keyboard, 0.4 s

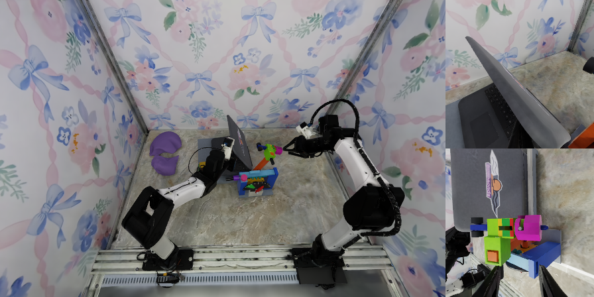R 292 650 503, -65 69 32, 74 67 6, 43. L 40 684 523, 45 27 85, 88 1 -47, 0. Camera 900, 0 78 62, 100 0 0

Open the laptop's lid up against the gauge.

L> d32 r17 w6 q1
